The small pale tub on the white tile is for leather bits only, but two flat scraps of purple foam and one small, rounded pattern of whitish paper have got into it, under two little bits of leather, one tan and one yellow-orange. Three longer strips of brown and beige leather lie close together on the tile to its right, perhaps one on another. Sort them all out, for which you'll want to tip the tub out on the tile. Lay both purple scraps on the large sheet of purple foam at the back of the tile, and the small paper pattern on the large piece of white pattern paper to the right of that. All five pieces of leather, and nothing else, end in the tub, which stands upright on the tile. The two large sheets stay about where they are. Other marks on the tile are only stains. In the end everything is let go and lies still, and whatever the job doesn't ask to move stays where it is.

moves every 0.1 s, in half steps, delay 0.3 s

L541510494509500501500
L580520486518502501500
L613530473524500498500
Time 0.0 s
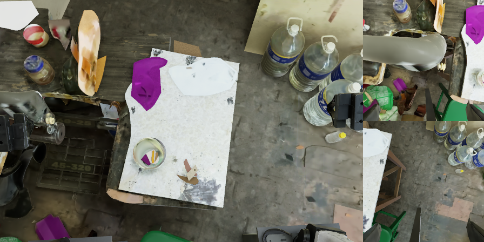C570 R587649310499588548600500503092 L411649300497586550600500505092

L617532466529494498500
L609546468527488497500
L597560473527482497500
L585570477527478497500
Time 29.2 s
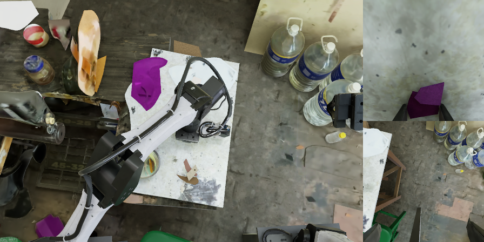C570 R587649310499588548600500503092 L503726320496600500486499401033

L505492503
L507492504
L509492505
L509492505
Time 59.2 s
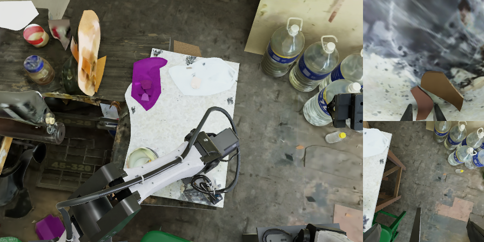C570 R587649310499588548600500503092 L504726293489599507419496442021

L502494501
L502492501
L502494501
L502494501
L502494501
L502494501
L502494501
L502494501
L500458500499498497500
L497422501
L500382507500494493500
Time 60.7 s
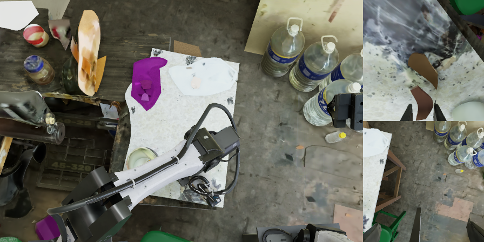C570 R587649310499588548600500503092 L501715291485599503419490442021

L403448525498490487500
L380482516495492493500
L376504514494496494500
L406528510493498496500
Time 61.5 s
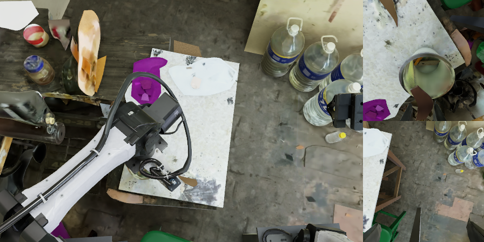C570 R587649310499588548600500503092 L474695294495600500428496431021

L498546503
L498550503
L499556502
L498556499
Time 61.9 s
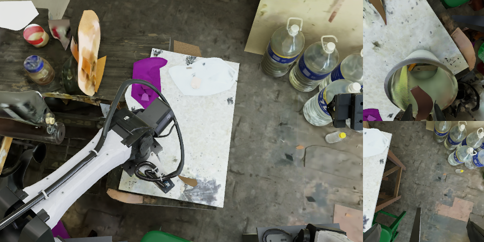C570 R587649310499588548600500503092 L472703294496600500427497432021

L498554499494502503500
L497542498493502505500
L496534500493502505500
L496526500494500503500
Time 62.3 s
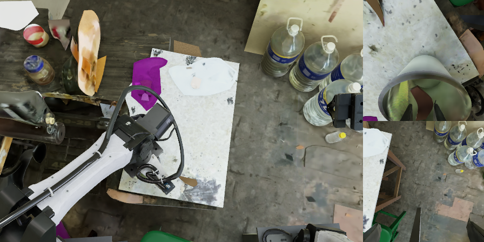C570 R587649310499588548600500503092 L473708295497600502427499432021

L497524501495500501500
L497524501494500503500
L497522501494502503500
L497518501
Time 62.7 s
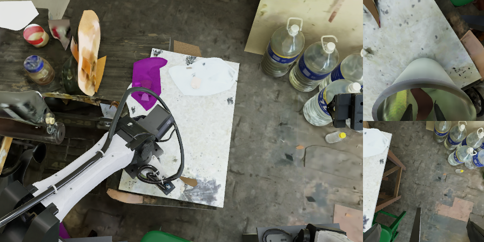C570 R587649310499588548600500503092 L472710294497600501427498432021

L499510502
L499504502
hold
hold
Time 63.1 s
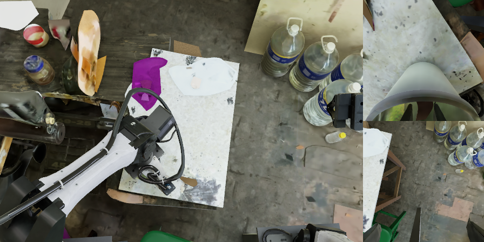C570 R587649310499588548600500503092 L473713294496600498426496432021

L499470502500498500522
L502438501500498500522
L533408498504484498511
L569390501511470493500
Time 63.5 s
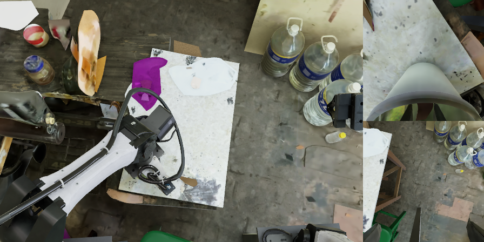C570 R587649310499588548600500503092 L472713294495600498426495433026

L607426486513458494500
L628470470510452494500
L627524460504446498500
L617546457502442501500
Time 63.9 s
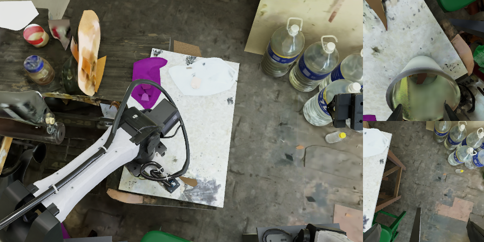C570 R587649310499588548600500503092 L477701293495600497430494428042

L598564467505440499500
L586578476507442495500
L552572482505450499500
L520570481501456503500
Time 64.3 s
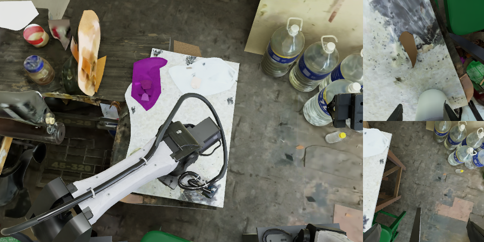C570 R587649310499588548600500503092 L495707286494600497446494416042

L505550484500470504500
L502532489501482503500
L503518490502490501500
L502516492
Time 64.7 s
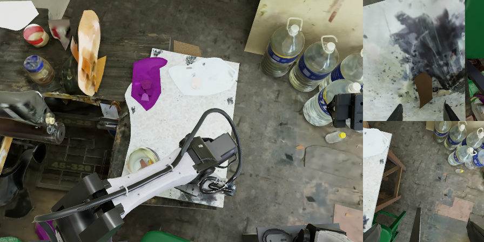C570 R587649310499588548600500503092 L504720284496600499466498406042

L501516494
L500518496
L499518497
L497516498
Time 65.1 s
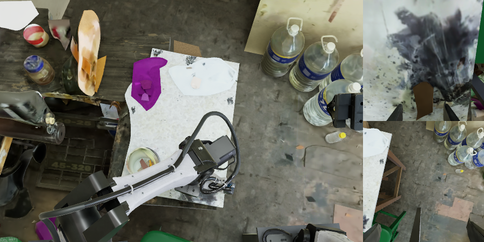C570 R587649310499588548600500503092 L504723284496600499471498404042

L497512498
L498506499
L499504497
L499504497
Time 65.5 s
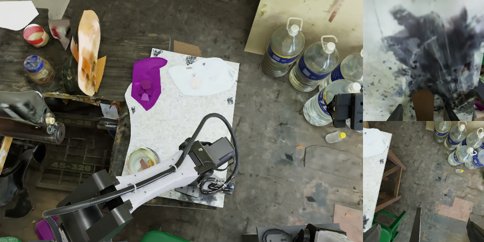C570 R587649310499588548600500503092 L504726284496600499471498404042

L499504497
L499504497
L499504497
L498504499
L498504499
L498504499
L498504499
L498504499
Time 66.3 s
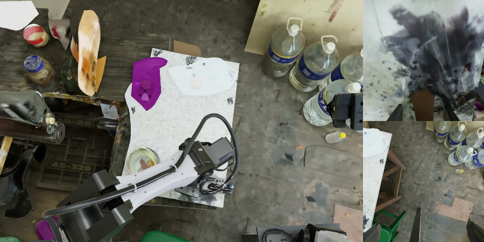C570 R587649310499588548600500503092 L504726284496600499472498404042

L498504499
L498504499499502502495
L498502499499502502495
L498502496499502502493
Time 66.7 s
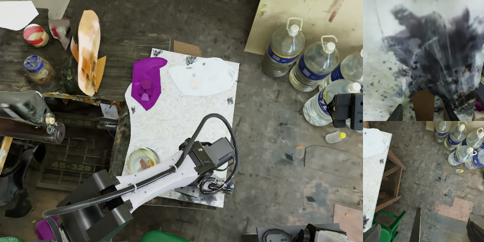C570 R587649310499588548600500503092 L504726284496600499473498404042

L498502499499502502493
L498502499499502502493
L498502499499502502493
L498502499499502502493
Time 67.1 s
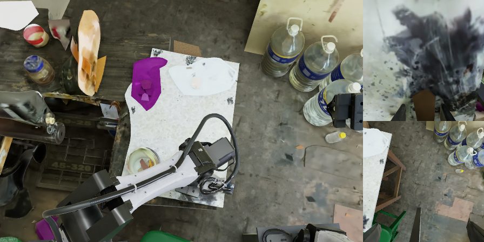C570 R587649310499588548600500503092 L504726284496600500473499404034

L498502499499502502493
L498502499499500502493
L498502499499500502493
L498502499499500502493
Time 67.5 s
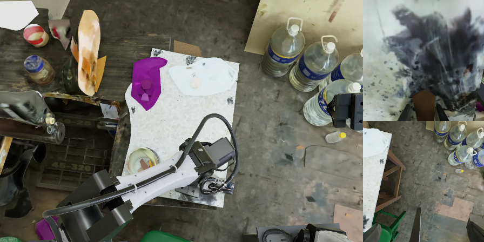C570 R587649310499588548600500503092 L504726284496600500473499404024

L498502499500502500495
L498502499500500500495
L498502499499500502507
L497502498
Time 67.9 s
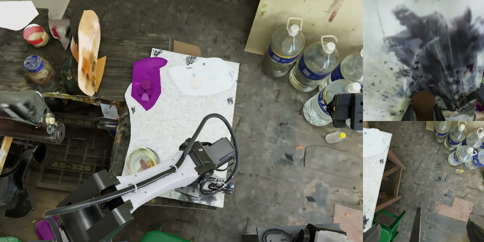C570 R587649310499588548600500503092 L504726284496600500473499404019

L498500499
hold
L498494499
L500490500
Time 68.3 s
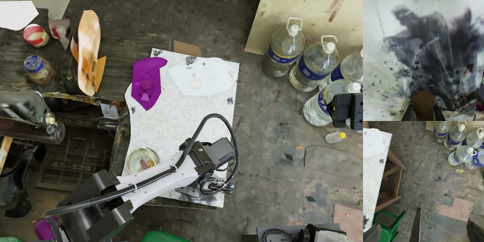C570 R587649310499588548600500503092 L504726284496600500473499404019

L500490500
L502490501
L502490501
L502490501
L502490501
L502490501
L503490502
L505490503
L507492504
L509492505
L509492505
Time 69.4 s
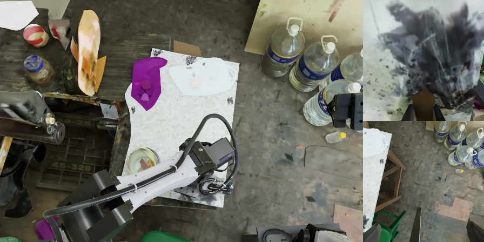C570 R587649310499588548600500503092 L503726284495600499473498404019

L509492505
L507492504
L505492503
L505494503
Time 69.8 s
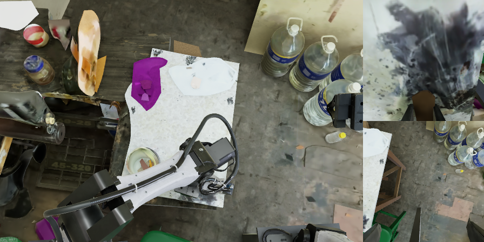C570 R587649310499588548600500503092 L503726284494600499473497404019

L503494502
L503494502
L502496501
L502496501
L502496501
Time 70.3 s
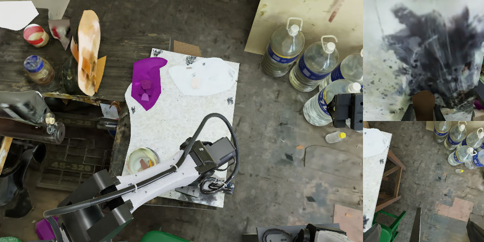C570 R587649310499588548600500503092 L503725284495600499473498404019

L502496501
L502496501
L502496501
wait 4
L500452500500500493500
L497410501497500489500
L496362507495500476500
L497340512494500466500
L459360523491500464500
L426390531489500463500
L389442535487502467500
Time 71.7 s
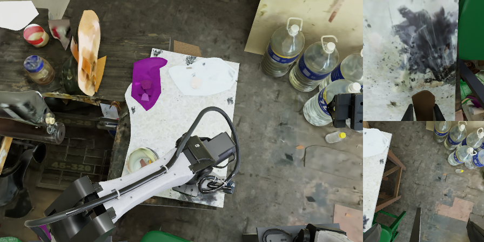C570 R587649310499588548600500503092 L502711284499600498472498404019

L366486531483506469500
L385534515481510477500
L418556506482514478500
L463560492487516483500
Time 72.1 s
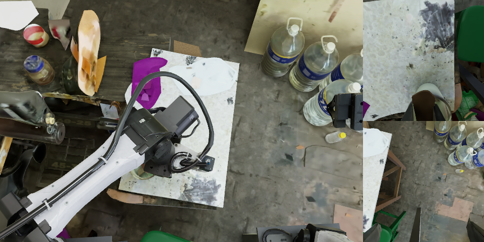C570 R587649310499588548600500503092 L489691292518598498477503403019

L489552482489514487500
L501544482492508491500
L501546482492504493500
L498552483491502495500
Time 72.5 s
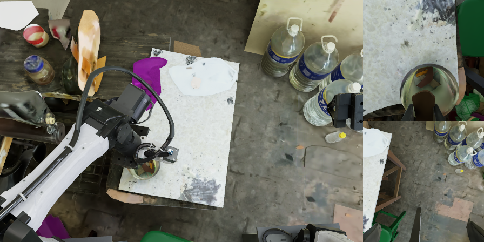C570 R587649310499588548600500503092 L475698295525596493475499403019

L498558483490502497500
L498556483489500498500
L498554480488500500500
L495546481487500499500
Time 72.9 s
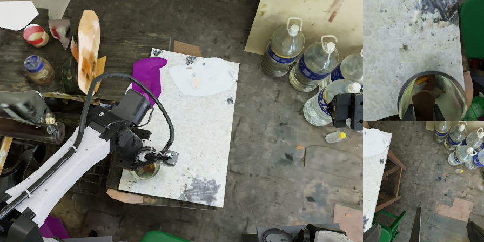C570 R587649310499588548600500503092 L476703295528596493472502404019

L493540480486500501500
L495534481486500501500
L495530481488500500500
L495530481488500500500
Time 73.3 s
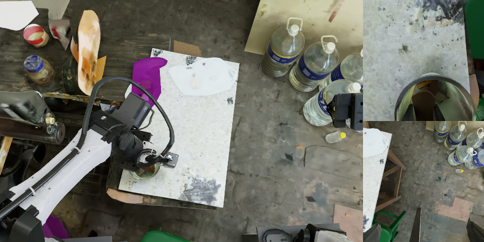C570 R587649310499588548600500503092 L476706295529596494472503404019

L495530481488500500500
L496524486488500500500
L498514492493500500500
L500506496
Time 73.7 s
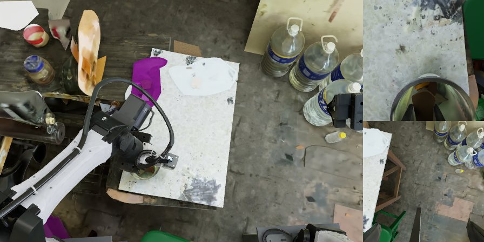C570 R587649310499588548600500503092 L476708294529596493472501404019

hold
hold
hold
hold
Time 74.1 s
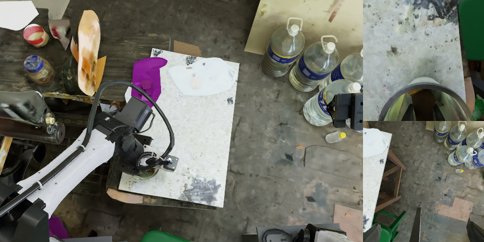C570 R587649310499588548600500503092 L476710293528595489472497404019

L500488500500500500515
L500474500500500500515
L502444504501500498508
L508412509
L516390521510500494500
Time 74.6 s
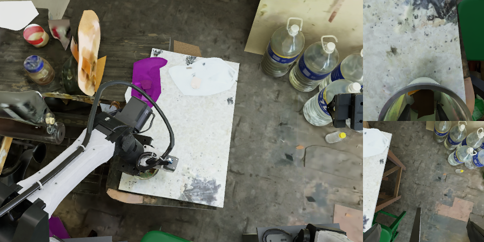C570 R587649310499588548600500503092 L476710292528595488472497404029

L518382522513498494500
L514400520513498494500
L512420516513498494500
L507446511510498494500
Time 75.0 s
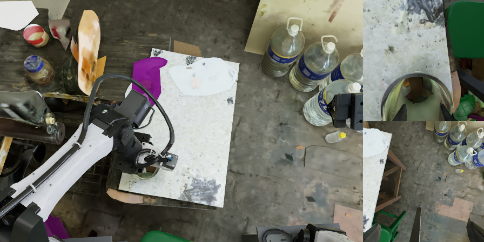C570 R587649310499588548600500503092 L475701291526595484472491404033

L507460508510498494500
L505466507509498496500
L506466506509498496500
L505466507509498496500
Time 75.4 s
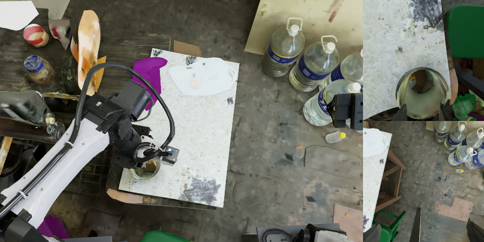C570 R587649310499588548600500503092 L476694293527595486472494404033

L505466507509498496500
L506470506507498495500
L503482502
L502494501
hold
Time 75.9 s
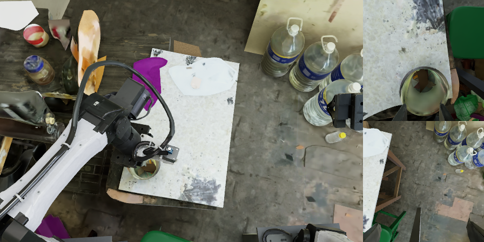C570 R587649310499588548600500503092 L477691294528595488472497404033

hold
hold
hold
hold
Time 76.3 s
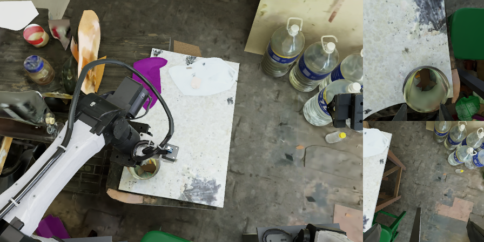C570 R587649310499588548600500503092 L477689294529595490473498404033

hold
hold
hold
hold
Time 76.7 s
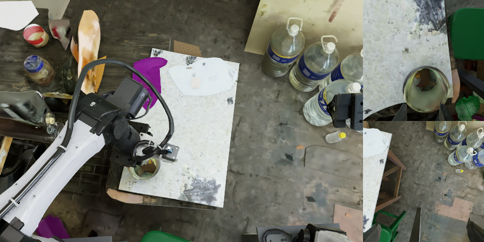C570 R587649310499588548600500503092 L477689294529595490473498404033

hold
hold
hold
hold
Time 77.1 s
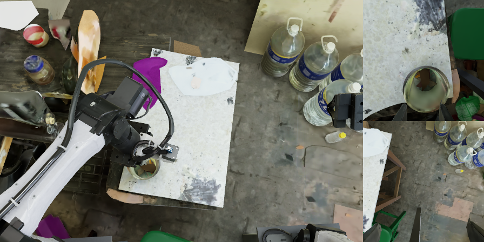C570 R587649310499588548600500503092 L477689294529595490473498404033

done
